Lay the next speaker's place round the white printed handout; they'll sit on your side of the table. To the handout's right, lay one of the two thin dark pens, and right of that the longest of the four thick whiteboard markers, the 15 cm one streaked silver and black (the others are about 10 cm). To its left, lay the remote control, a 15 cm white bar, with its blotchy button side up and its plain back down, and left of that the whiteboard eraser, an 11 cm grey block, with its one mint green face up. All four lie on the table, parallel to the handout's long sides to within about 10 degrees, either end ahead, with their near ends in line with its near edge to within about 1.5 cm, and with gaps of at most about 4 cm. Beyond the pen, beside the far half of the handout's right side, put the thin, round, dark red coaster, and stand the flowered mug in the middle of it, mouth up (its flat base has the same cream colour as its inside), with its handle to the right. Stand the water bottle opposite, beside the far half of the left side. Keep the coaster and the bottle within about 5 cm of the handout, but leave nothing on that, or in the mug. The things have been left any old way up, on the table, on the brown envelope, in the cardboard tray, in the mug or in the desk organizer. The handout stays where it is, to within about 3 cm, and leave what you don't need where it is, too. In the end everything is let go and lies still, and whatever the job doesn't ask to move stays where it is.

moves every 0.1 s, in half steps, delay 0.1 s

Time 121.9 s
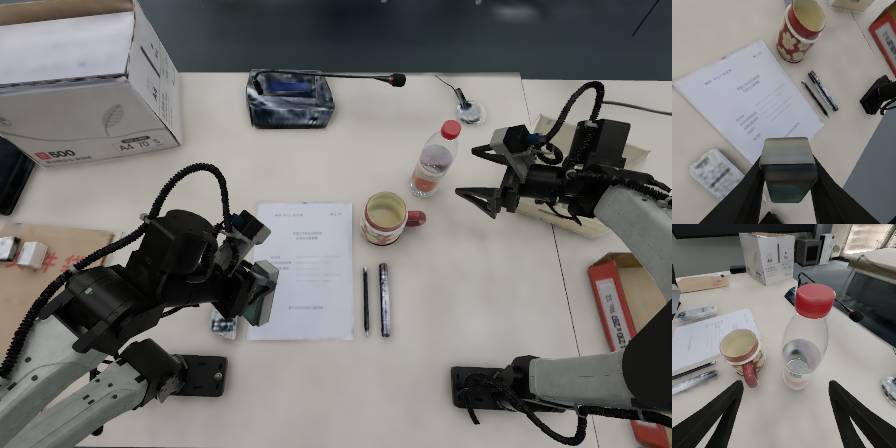C571 R561642329421544542545497589087 L471648274552583520573468440043

R514496525500506500500 L409542480462472537490
R513496518 L412538481462474537490
R512498516 L411536480462474537490
R512498516 L412536477462476537490
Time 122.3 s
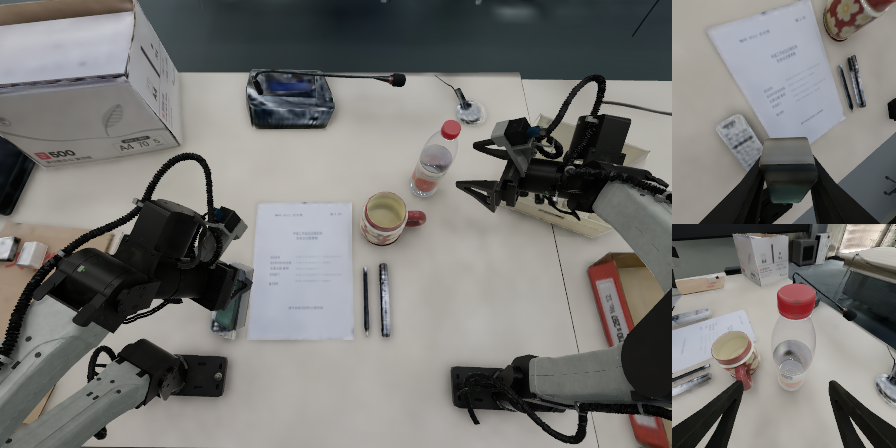C571 R562641331422544544547497588087 L459653274535593512587472459043

R510500513 L411534475461476536490
R506502508 L410532473461478536490
L410530473461478536490
L411528471460478536490
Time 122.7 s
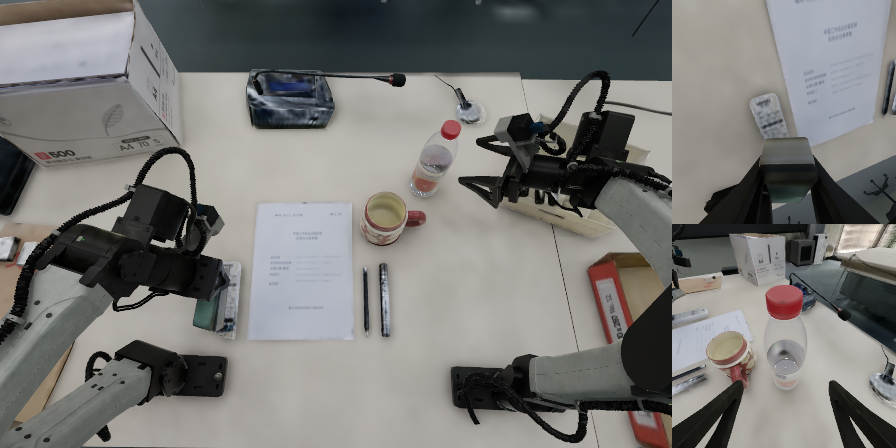C571 R563641333422544545548497587087 L447657275519598502596481477043

L413532470460478536490
L412536468460478536490
L428548468463482530490
L443554467470488525490
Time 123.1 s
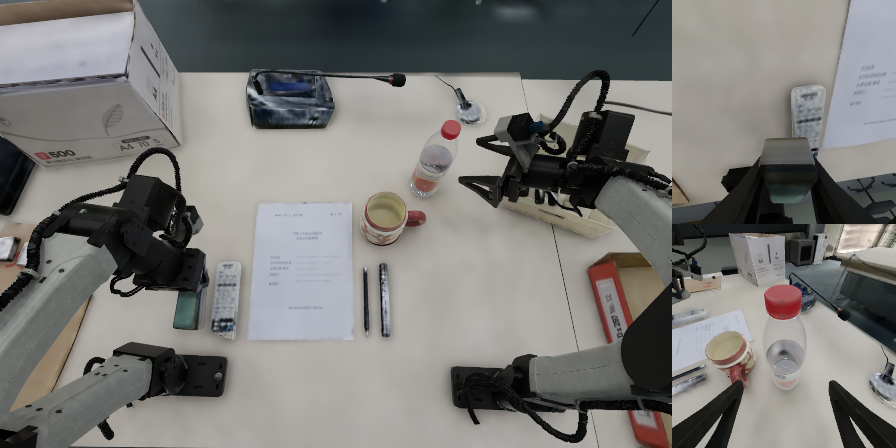C571 R563641333422544545548497587087 L436662276505599488600494493043

L460550466475492518490
L473552466482496513490
L483550468485498509490
L487546468485498507490
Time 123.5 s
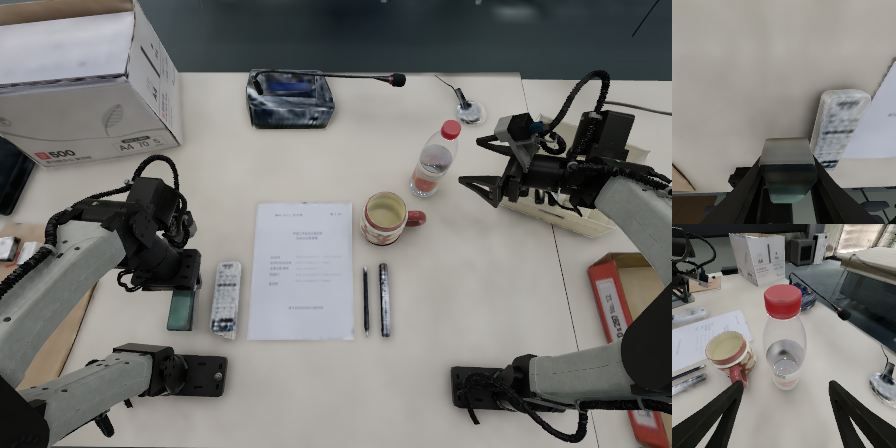C571 R563641333422544545549497587087 L432668275499598482600500497043

L488542470486498504490
L490536469486498504490
L489526467486498504490
L491526467485498505490
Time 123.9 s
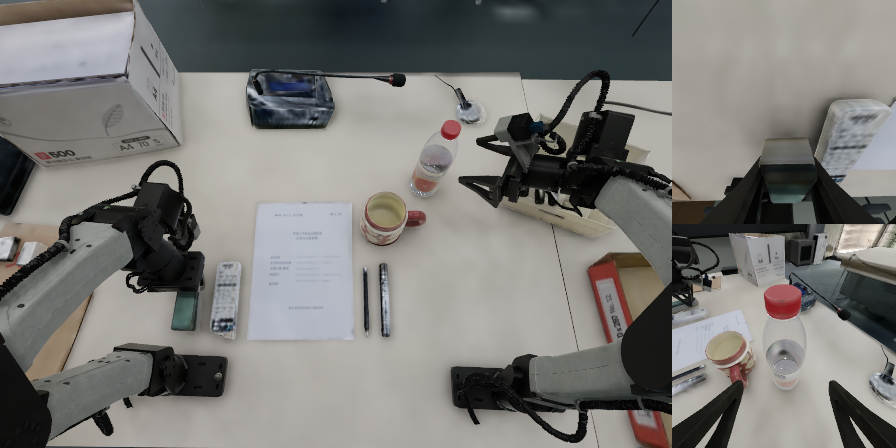C571 R563641333422544545549497587087 L432673276499598483600501497043

L490526465485498505490
L490532460483498506490
L490530459483498506490
L490524460485498505490
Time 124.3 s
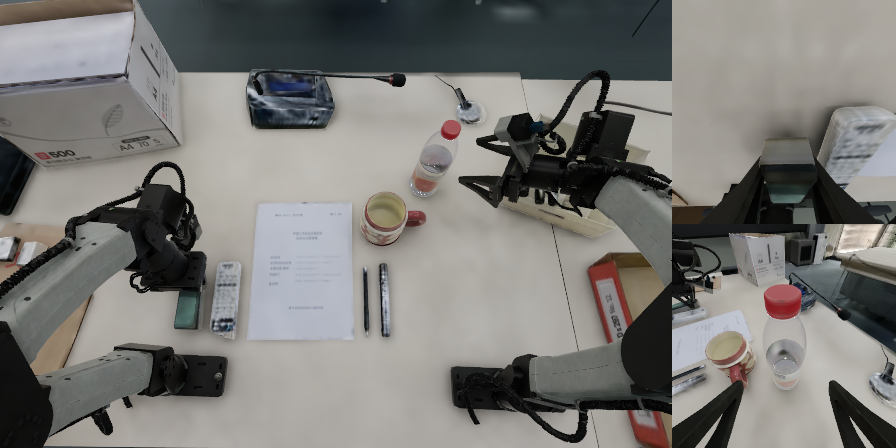C571 R563641333422544545549497587087 L432675276499599483600501497043

L489518463485498505490
L490514460485498505490
L490514459483500506490
L490514459482500504490
